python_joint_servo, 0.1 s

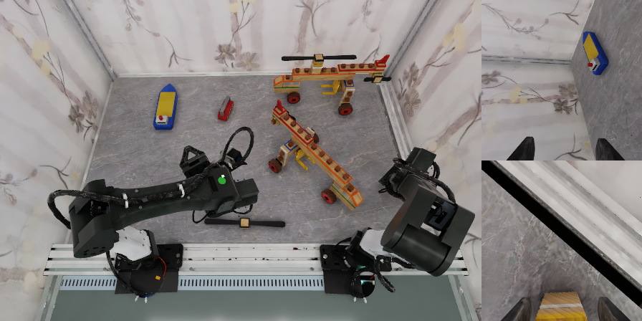R joints -32 77 29 -12 8 12, 226 -485 28, 33 -39 -86, -75 -67 1, 57. L joints -70 87 65 -84 -74 -25, 229 159 230, 87 43 -25, -17 -22 -96, 49. Camera -127 9 879, 47 2 -88, 1 -100 -2
right.servo_j([-0.556, 1.343, 0.501, -0.213, 0.131, 0.215])
right.gripper.move(0.057)
left.servo_j([-1.227, 1.525, 1.128, -1.472, -1.285, -0.432])
left.gripper.move(0.049)

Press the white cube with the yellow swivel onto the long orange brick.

right.servo_j([-0.561, 1.360, 0.505, -0.206, 0.104, 0.194])
